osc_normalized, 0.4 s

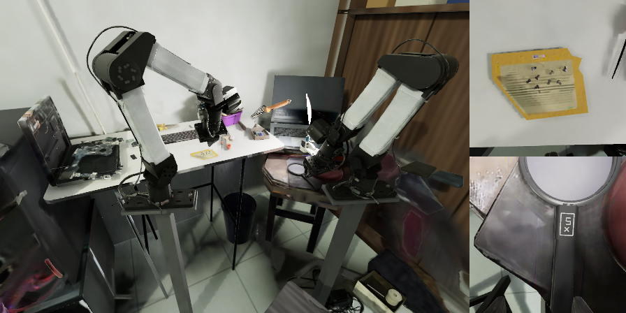R 177 -230 71, 36 11 -93, 28 -96 0, 47. L 224 169 198, 42 13 -90, 33 -94 1, 0. Camera -515 125 589, 85 -6 -52, -7 -100 0

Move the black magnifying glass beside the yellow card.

[0.030, -0.041, -0.052, 0.004, -0.010, -0.033, 0.02, 0.000, 0.002, -0.001, -0.006, 0.005, 0.002, 0.99]
